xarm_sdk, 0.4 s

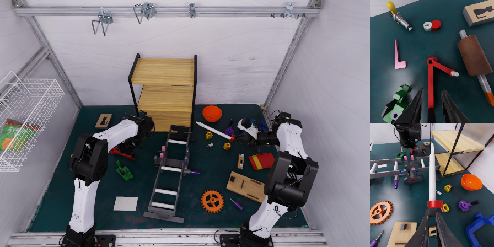R 364 -301 187, 35 76 -55, 92 -39 5, 12. L 403 237 63, 15 60 -79, 94 -33 -6, 35. Camera -139 -67 873, 66 0 -75, -1 -100 0
right.set_servo_cartesian([364.2, -301.3, 187.2, 175.2, -56.4, 71.0])
right.set_gripper_position(107)
left.set_servo_cartesian([403.5, 237.5, 62.8, -175.3, -38.0, 68.0])
left.set_gripper_position(319)

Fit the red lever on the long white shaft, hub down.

right.set_servo_cartesian([364.1, -301.3, 187.2, 175.3, -56.4, 70.9])
right.set_gripper_position(0)
left.set_servo_cartesian([405.4, 243.8, 54.3, -174.3, -37.7, 68.1])
left.set_gripper_position(313)
